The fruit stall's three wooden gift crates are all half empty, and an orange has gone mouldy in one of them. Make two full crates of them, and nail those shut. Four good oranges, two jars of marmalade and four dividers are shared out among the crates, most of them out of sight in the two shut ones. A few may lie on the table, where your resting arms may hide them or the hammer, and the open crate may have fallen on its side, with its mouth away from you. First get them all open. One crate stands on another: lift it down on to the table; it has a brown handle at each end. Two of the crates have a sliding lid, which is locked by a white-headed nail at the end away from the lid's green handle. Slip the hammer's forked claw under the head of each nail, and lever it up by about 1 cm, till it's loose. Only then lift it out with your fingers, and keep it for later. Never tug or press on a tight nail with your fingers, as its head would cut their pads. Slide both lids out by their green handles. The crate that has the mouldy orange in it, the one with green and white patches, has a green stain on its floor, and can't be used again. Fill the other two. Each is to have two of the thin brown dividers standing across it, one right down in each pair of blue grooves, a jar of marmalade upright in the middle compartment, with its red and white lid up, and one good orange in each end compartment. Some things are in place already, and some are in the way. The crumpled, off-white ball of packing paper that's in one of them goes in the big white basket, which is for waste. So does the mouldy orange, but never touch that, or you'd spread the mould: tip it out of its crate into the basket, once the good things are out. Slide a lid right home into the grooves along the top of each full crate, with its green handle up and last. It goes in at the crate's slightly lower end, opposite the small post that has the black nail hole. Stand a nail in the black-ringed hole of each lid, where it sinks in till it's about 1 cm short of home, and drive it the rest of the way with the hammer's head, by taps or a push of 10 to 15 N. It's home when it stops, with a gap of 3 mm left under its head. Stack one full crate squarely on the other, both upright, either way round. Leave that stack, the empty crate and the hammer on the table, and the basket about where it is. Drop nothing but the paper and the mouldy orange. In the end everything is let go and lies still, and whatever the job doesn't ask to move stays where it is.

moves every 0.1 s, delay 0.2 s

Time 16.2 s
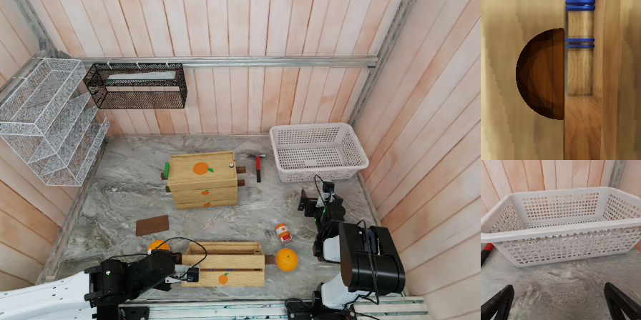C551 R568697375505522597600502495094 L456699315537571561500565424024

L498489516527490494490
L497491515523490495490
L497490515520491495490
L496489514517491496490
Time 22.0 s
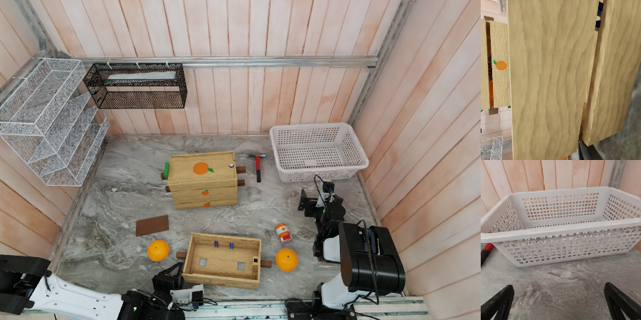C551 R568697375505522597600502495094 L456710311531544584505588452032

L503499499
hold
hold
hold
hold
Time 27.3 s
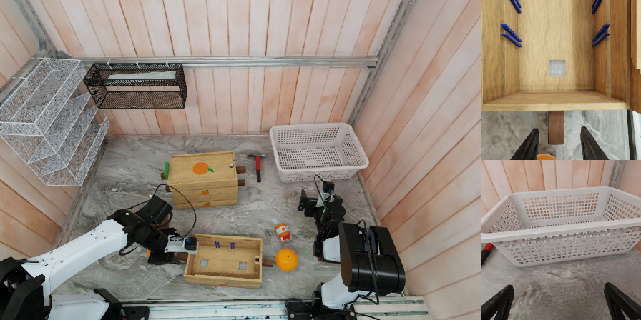C551 R568697375505522597600502495094 L455705317544589494493497400039

L504510505
L505509504
L505508504
L504507504502499501500
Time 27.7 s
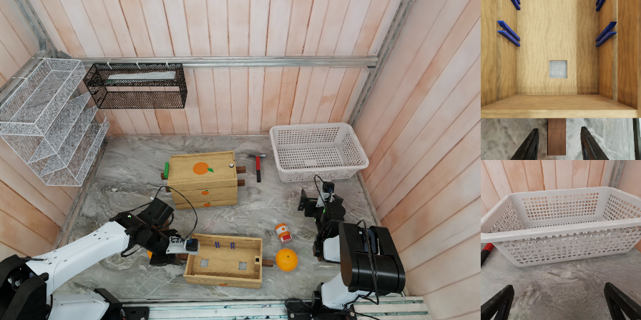C551 R568697375505522597600502495094 L455708317545589495494497400039

L503504504
L502502504
L502501504
L502501504
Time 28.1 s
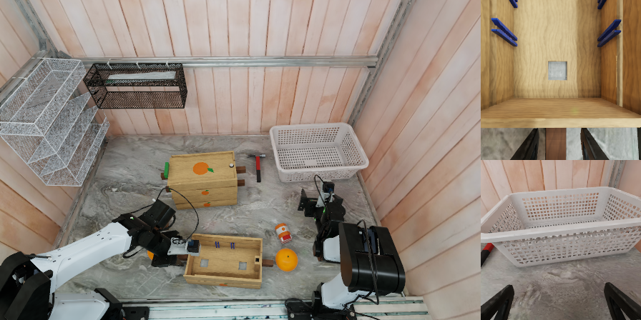C551 R568697375505522597600502495094 L456709317545589495494497400039

L501501503
L501501503
L500501502
L500501502
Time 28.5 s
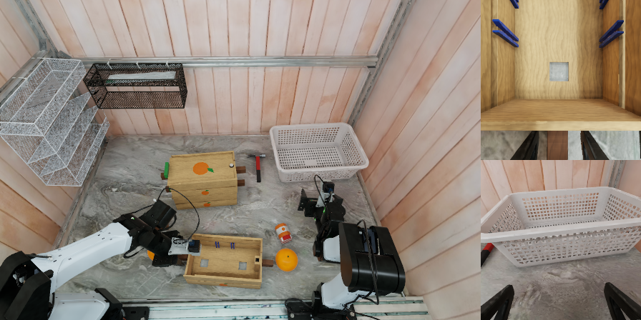C551 R568697375505522597600502495094 L456709318544590496495498400039

L500500501
hold
hold
hold
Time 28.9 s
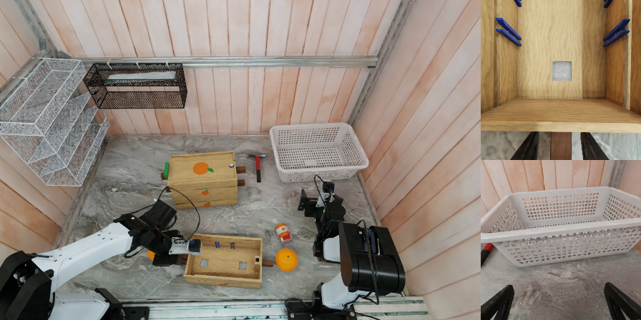C551 R568697375505522597600502495094 L456710318544590497495499400039

L500500499500500500492
L500500499500500500492
L500500499500500500484
L500500500500500500484
L500500500500500500484
L500500500500500500487
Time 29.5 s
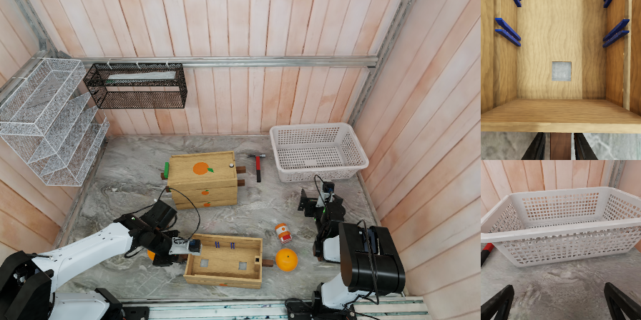C551 R568697375505522597600502495094 L456710318544590497495499400019

L500500500500500500489
L500500500500500500493
L500500500500500500493
L500500500500500500493
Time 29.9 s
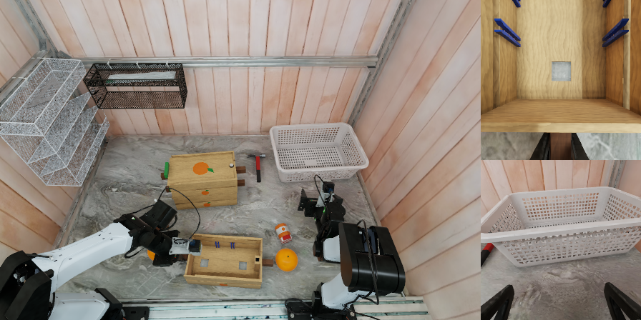C551 R568697375505522597600502495094 L456710318544590497495499400016

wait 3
L500494498499497501490
L500489497499495501490
L500489491499492501490
L499490487500490500490
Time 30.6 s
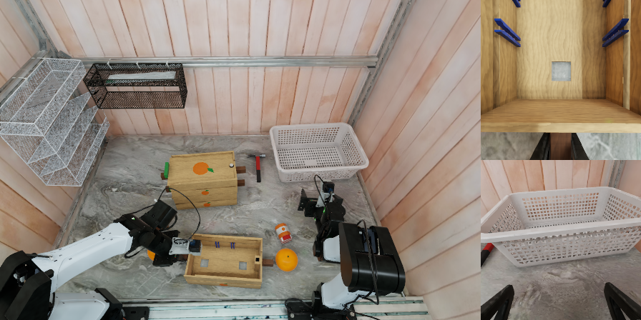C551 R568697375505522597600502495094 L457710318544590497496499400016

L499492489500492499490
L500494489500492498490
L503494490500493498490
L504494490501493498490
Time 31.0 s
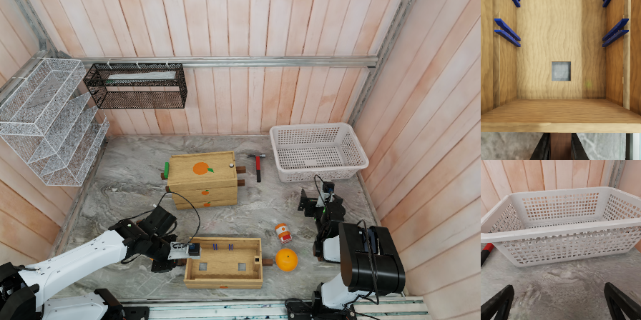C551 R568697375505522597600502495094 L456708314542591499503498400016

L503497493501494498490
L503500495501495497490
L502502496501496497490
L502501498501497498490
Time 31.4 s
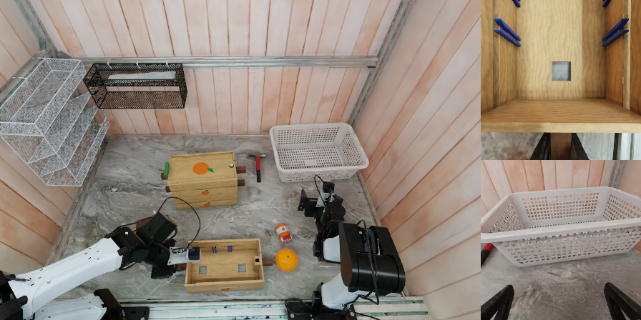C551 R568697375505522597600502495094 L456708310542591502508498400016

L502501499
L501502500
hold
hold
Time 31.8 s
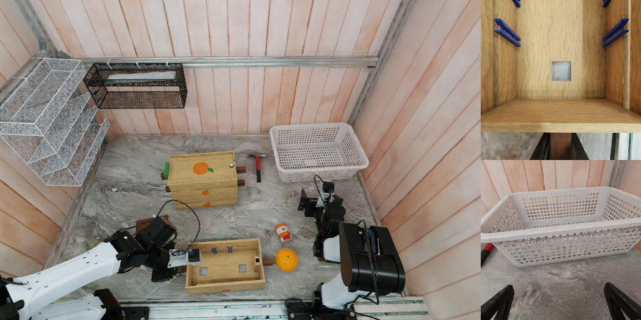C551 R568697375505522597600502495094 L457709309543590503509499400016

hold
hold
L499500500500499500520
L499500501500499500520
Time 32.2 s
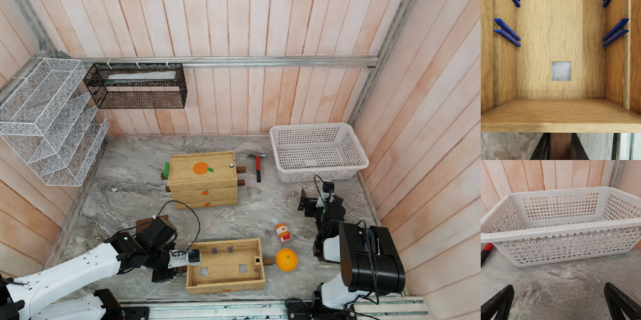C551 R568697375505522597600502495094 L457710309544590503509499400016

L500499501500500500515
hold
hold
hold
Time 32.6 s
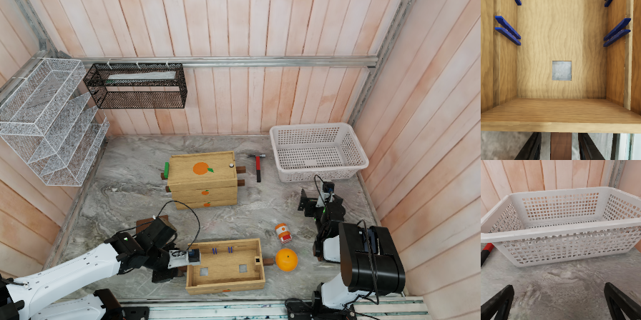C551 R568697375505522597600502495094 L456710309543590503511498401035

L492489496498500503500
L484479491496500506500
L483458497499501507540
L484444504503502507540
L477445519505501509523
L467453529505500512500
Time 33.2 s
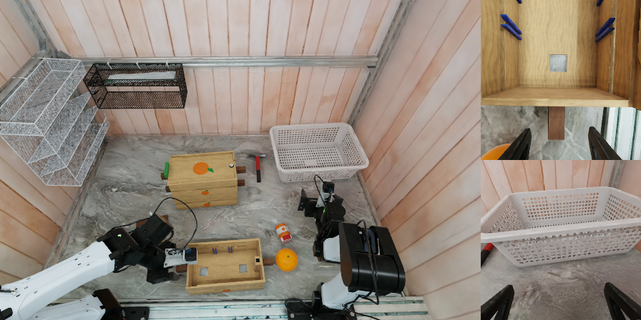C551 R568697375505522597600502495094 L454699309540592503511499401074

L454475539503498515500
L448492542501498516500
L445508543499499516500
L446514545499501514500
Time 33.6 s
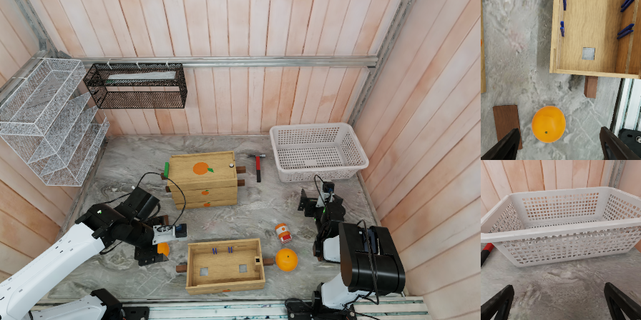C551 R568697375505522597600502495094 L442687323530595512519506402077

L450521546499502513500
L452525547500502512500
L456532545499502511500
L459537544498501510500
